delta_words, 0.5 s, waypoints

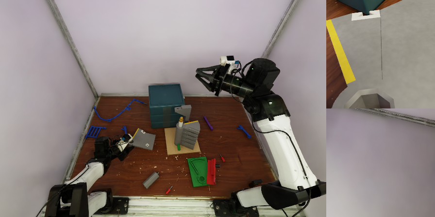R 134 344 456, -84 4 54, 15 98 15, 20. L -189 801 401, 55 52 65, 69 15 -70, 43. Camera 874, 0 77 64, 100 0 0

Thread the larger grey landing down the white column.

R left 1 down 4 away 2 tipnear 1 tipright 1 close 1 L right 31 up 70 near 30 tipnear 2 cw 10 tipright 3 close 43
